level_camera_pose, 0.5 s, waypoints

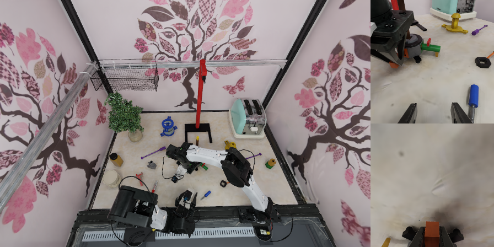R 9 858 371, 10 99 12, -77 0 64, 13. L 27 838 228, 46 26 85, 88 1 -48, 38. Camera 894, -1 76 65, 100 1 0
R502714343510599512423500564013 L507709307546526585588501452038

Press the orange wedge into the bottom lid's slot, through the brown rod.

R502714343510599512424500564039 L507709307546526585588501452039
